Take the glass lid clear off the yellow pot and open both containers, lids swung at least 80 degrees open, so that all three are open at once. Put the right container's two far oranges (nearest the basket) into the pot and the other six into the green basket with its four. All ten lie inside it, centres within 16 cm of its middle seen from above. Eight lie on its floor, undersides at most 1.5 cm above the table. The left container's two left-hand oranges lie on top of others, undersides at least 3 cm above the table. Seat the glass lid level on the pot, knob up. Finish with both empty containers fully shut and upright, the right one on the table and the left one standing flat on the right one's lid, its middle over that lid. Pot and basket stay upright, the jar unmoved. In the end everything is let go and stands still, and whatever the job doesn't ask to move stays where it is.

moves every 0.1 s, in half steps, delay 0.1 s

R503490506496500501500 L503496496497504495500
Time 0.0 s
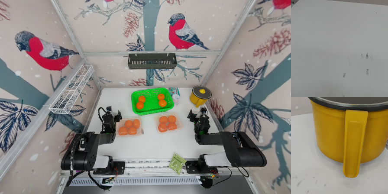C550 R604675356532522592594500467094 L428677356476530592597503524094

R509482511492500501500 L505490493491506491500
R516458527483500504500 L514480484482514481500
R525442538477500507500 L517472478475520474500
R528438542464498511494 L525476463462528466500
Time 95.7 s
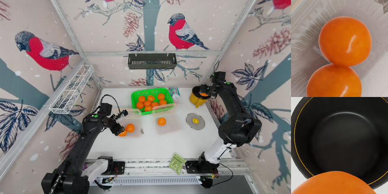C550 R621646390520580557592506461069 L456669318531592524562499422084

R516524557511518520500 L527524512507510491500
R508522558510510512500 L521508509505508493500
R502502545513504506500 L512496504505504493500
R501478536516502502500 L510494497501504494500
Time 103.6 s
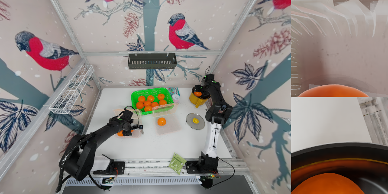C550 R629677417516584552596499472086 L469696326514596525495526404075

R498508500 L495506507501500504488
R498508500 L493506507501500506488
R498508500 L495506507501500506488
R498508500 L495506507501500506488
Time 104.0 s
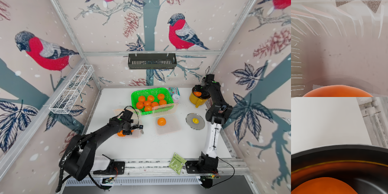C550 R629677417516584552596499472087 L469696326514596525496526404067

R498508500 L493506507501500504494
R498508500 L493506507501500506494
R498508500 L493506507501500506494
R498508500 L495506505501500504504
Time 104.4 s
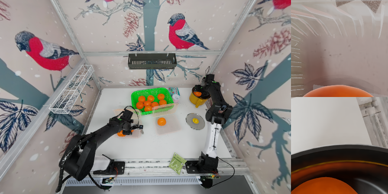C550 R629677417516584552596499472087 L469696326514596525495526404067

R496488485 L493506507
R492470473 L493506507
R485442451 L495506505
R479408436 L495506505
R461396418502498502500 L495484505
R447402404503498505500 L495460505
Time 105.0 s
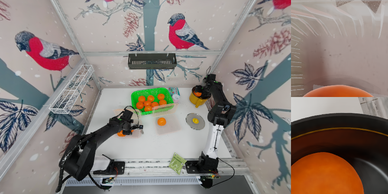C550 R628670410516585551596499472087 L469696326514596525495526404067

R420434382501498508500 L495422503
R398458379501496508500 L497388506506496503500
R382478378503496508500 L503360494513482496500
R383484383507496507500 L505354477513470492500
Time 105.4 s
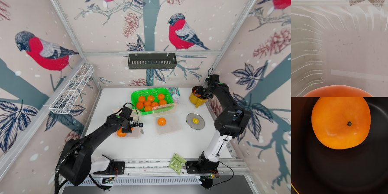C550 R616662391512586549596502473087 L469685327515595527496528404067

R387490383509500507500 L510348475506456485500
R393490384511502506500 L510344489501444480500
R395494384512502504500 L510346514497434475500
R397498383510504503500 L511354522496430473500
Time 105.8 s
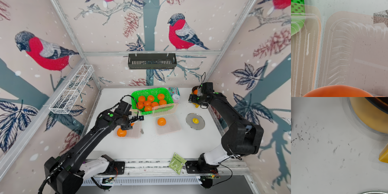C550 R593661369505585552597507479087 L474654326521590539520535408067

R399502383508504503500 L511386538491432475500
R399506385507506505500 L511410552489434474500
R401510383507508505505 L509442576489436476500
R401514383505510505505 L511458594491436475500
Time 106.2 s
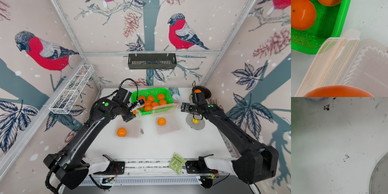C550 R572660350499582557598512484089 L478636334522588542550527418067

R405518384503512505500 L512488617492434473500
R409522384504514503500 L516508633494432469500
R415528387504516503500 L522536644495432467500
R418528392506516503500 L529552656499434465500
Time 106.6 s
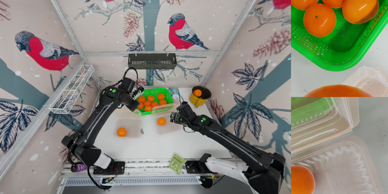C550 R548661330491580559598518491091 L480639352519589541576514436067

R437530414508518501500 L531562652502442468500
R450534436508520499500 L530564644506450471500
R475542478508520497500 L526550615511464479500
R489544509509518495500 L521538592514478486500
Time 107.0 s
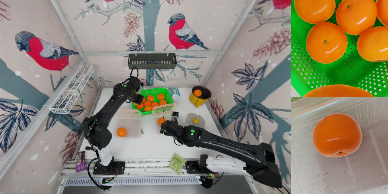C550 R534664317488579560597522491091 L484654369518590540590501456067

R503542537509514495500 L515510565518486490500
R509544552507510493500 L507496548515490492500
R516532543507506493500 L503494535513492496500
R515522522505502493500 L500498528508494497500
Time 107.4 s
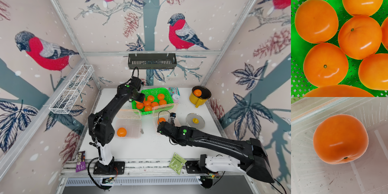C550 R533669324491578563596524484091 L486655374520587544591500460067

R512514504503498492500 L499500524506496499500
R512514500501498490500 L497502524506496499500
R514516498501498490500 L497502524506496501500
R517516496501498490500 L497502524506496501500
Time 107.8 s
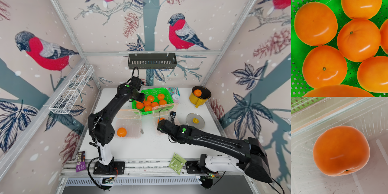C550 R532669325490577564595525484091 L486655374521587545591499460067

R517516496501498490500 L497502524506496501500
R519516497500498488500 L497502524506496501500
R519516497500500488500 L497502524506494501500
R517516496499500490500 L497502524506496501500
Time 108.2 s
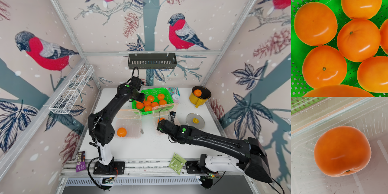C550 R532669325490576564595525485091 L487655375521587545591499460067

R517516496499500490500 L497500522506496501500
R517516496499500490500 L495498522506496501500
R517516496499500490500 L495498522506496501500
R517516496499500490500 L495498522506496501500
R517514496499500490500 L495498522506496501500
